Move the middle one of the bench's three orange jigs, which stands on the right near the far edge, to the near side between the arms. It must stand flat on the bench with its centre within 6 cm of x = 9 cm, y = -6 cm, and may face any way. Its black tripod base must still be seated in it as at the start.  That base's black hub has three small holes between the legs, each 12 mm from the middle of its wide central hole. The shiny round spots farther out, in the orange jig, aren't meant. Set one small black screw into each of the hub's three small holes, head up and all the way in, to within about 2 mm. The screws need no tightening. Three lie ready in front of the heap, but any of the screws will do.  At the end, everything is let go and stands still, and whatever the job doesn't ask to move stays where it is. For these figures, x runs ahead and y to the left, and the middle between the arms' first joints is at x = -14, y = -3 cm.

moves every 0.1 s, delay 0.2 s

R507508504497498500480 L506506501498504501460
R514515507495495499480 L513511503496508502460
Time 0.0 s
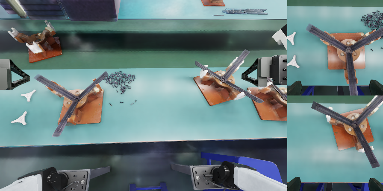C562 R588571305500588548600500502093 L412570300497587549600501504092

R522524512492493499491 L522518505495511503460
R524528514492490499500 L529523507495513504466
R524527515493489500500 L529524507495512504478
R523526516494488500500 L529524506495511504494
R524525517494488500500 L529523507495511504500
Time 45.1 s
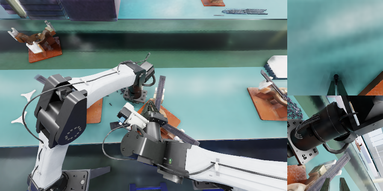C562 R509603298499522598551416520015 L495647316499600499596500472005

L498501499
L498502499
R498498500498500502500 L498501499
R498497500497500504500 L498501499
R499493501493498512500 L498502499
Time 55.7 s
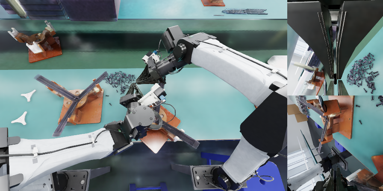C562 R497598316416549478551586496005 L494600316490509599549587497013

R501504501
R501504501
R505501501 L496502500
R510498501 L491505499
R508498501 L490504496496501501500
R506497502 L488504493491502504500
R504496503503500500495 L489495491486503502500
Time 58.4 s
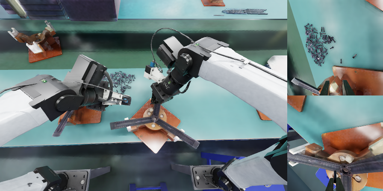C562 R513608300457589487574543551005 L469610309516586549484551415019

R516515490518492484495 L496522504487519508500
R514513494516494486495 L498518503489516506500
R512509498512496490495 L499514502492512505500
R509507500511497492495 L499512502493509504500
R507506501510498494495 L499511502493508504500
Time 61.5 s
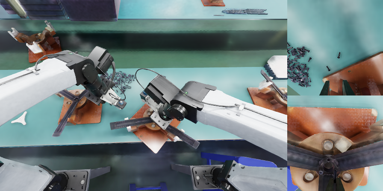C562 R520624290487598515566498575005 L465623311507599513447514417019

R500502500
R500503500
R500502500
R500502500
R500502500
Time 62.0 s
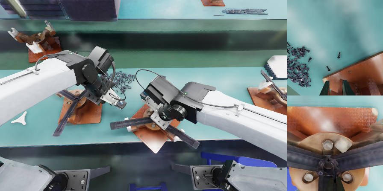C562 R520624290487598515567498574005 L465623311507599513447514417019

R500502500
R500502500
R500502500
R500502500
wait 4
R500502499
R500502499
R501502499
R502502498
R503502497498500498495
R503502497496500497495
R502502498492500492495
R500502499488500488495
R499502501487500486495
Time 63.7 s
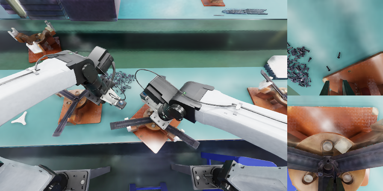C562 R520625290489598513567498574005 L465623311507599513447514417019

R499502501487500486495
R498503502487500486495
R498502502487500486495
R498502503491500491495
R497502503497500497495
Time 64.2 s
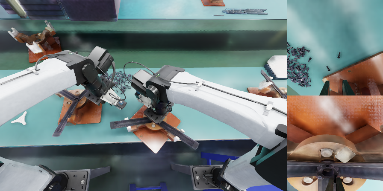C562 R519626290510599494567498575005 L465623311507599513447514417019

R498501502
R498501502
R499501501
R499501501
R499501501
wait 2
R499500501499500500514
R499500501499500500508
R499501502500500500505
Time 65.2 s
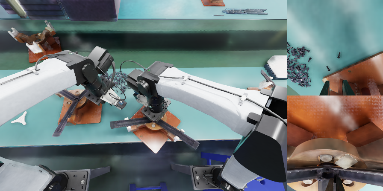C562 R519627290516598489567498575006 L465623311507599513447514417019

R501501502
hold
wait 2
R500494502
R500488502
R500489502 L493496506501504500500
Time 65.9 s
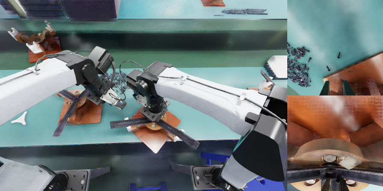C562 R519627290515598487566499575013 L465623311507599513447514417019

R499489503 L486491511501508501500
R500490502 L486493513499513505500
R500490502 L491498511497518509500
R500491501 L499517505494517512500
R500491501 L502532501492515513500
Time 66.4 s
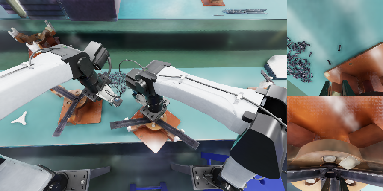C562 R518626290516598487566499575013 L462620313505599511442512420019

R500492501 L502529498493511510500
R498486504507499502500 L504530496497506505500
R497480506513498502500 L505531497501502501500
R496475507516498502500 L503537493501499500500
R494472508520497503500 L500530486497499502500
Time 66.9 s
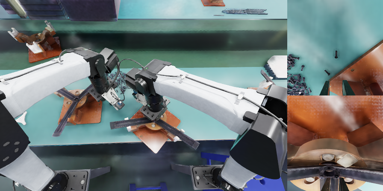C562 R519625291517598489566497575013 L462631315496600504432500427019

R491473510523497503500 L498518487496500502500
R491476511525497502500 L499509490
R494479510526497500500 L499508491
R496483509526498499500 L499508492
R497485509525498498500 L499507492
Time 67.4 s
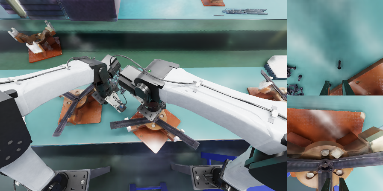C562 R515617294514598512563482576013 L463637314496600504433501426019

R498485510526498498500 L500505493
R498485510526498498500 L501503496
R498484509526498498500 L501501498
R498484508527498498500
R498484508527498498500
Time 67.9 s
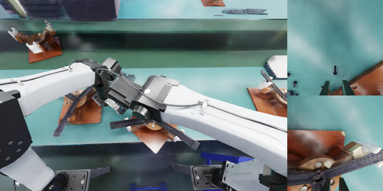C562 R510612299512588546557456569013 L463639312495600502432499426019

R500484507526499497500
R503486506519500497500
R504486505517499497500
R502487504517499499500
R501487502518498498500
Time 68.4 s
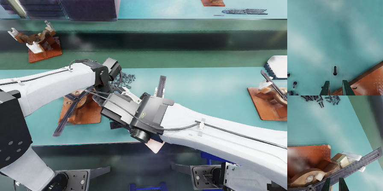C562 R506608302511572569554438556013 L463639312495600502432499426019

R503489500514498497500
R504489501516498497500
R502487502520497498500
R504489500516497497500
R508491498510498495500
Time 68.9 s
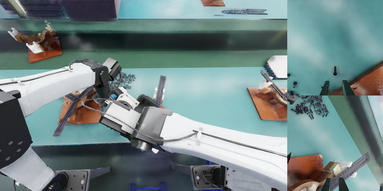C562 R504606304508557582554428545013 L463639312495600502432499426019

R508493498506500496500
R506493497504500498500
R505495497503500500500
R504496496
R503496497
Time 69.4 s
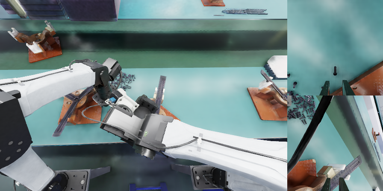C562 R504604304508548587550423538013 L463639312495600502432499426019

R502498498
hold
hold
hold
hold
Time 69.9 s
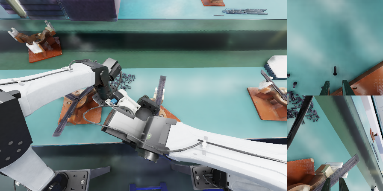C562 R505603303508547588550422537013 L463639312495600502432498426019

hold
L501505500501501501500
L502510500
L501509499500502501500
L499510499
L498511499
L498513499
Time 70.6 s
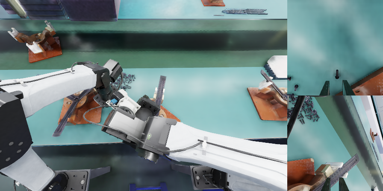C562 R505603303508547588550422537013 L464641312496600504432500427019

L498514498
L497515498
L497515498497501502500
L497513498497501502500
L498510498
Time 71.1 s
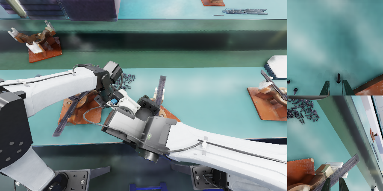C562 R505603303508547588550422537013 L464643313496600505432501427019

L498509499
L497508498
L497508498
L498507499
L499504500
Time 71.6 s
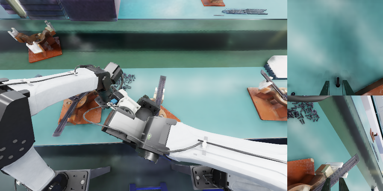C562 R505603303508547588550422537013 L464644312496600504432500427019

hold
hold
hold
hold
L499500501
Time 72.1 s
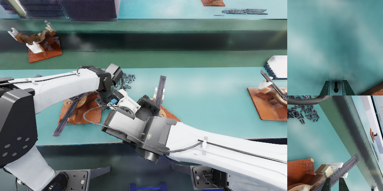C562 R505603303508547588550422537013 L463646312495600503431498428019

L498501501
L499502501
L499504500
L498504499
L498504498
L498503497
L498503498
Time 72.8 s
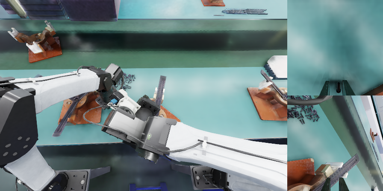C562 R505603303508547588550422537013 L464646313495600504431499428019

L498502498
L498502498
L498502498
L498502498
L498502498
L499502497
R500500500500500500506 L499502497499500500481
R500500500500500500506 L499502497499500500481
L498502497
L499502497
L499502497
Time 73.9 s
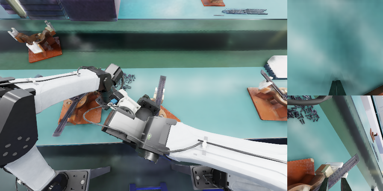C562 R505603303508547588550422537019 L464647313495600504431500428002

L499502497
L499495496498495500499
L500489495496491500499
L503481495495483499499
L509474501496477498499
R501502499502499498500 L516470509499473496499
R503505497504499496500 L518471509500471496499
R505506494508498492500 L518474507499470496499
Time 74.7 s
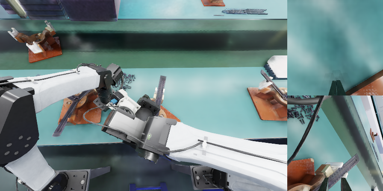C562 R505603303507547588551422537019 L462643308491599494441490420002

R508505492512498489500 L518475506498470495499
R507499492515499489500 L520476507498470495499
R507494494517500490500 L521476507497470494499
R503488499518500493500 L522477508497469494499
R501486502518501494500 L522478507496470494499
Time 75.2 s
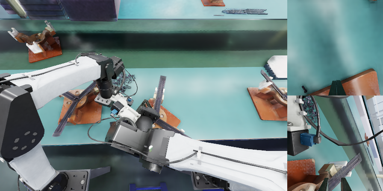C562 R505607300505537593547417531019 L465636308494599486472485405002

R499486509517501493500 L522478508495470493499
R496489513515501493500 L522478508495470493499
R497497521510502487500 L523478509494470492499
R496508528505502481500 L521478510493470492499
R500516524501502480500 L521478511493470491499
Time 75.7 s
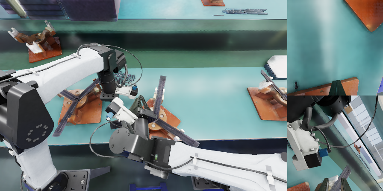C562 R499598302499512599561421511019 L471630308502597477503476403002

R499515514499501484500 L521478511493470490499
R497511506499499489500 L522477511492471490499
R497510505499499493500 L522477511491471490499
R497511505499499493500 L522477512490472489499
R497512505498500494500 L522476512490472488499
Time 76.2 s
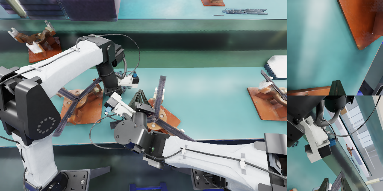C562 R500598307502508600552415506019 L476626310517593469533465412002

R498510504499500495500 L523475513490473488499
R499504503 L523474513489473487499
R499500502 L523474513489474487499
R499498501 L522473513488474486499
R499498501 L522471514488474486499
